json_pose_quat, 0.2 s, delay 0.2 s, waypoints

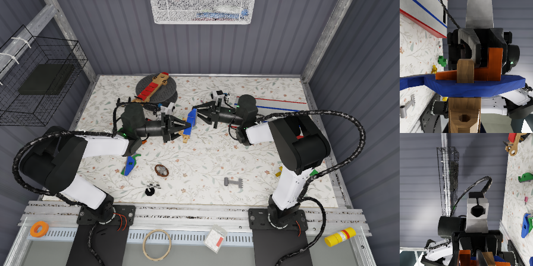R 326 -9 210, 17 99 5, -2 5 -100, 16. L 261 17 192, 12 -99 -6, 0 -7 100, 22. Camera -189 -47 818, 56 3 -83, 3 -100 -1
{"right": {"position": [0.326, -0.009, 0.210], "rotation": [0.722, -0.687, 0.069, -0.048], "gripper": 0.016}, "left": {"position": [0.261, 0.017, 0.192], "rotation": [0.682, 0.729, 0.039, 0.044], "gripper": 0.022}}

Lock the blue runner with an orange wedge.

{"right": {"position": [0.323, -0.024, 0.214], "rotation": [0.725, -0.684, 0.063, -0.052], "gripper": 0.017}, "left": {"position": [0.262, 0.017, 0.188], "rotation": [0.683, 0.728, 0.041, 0.046], "gripper": 0.000}}
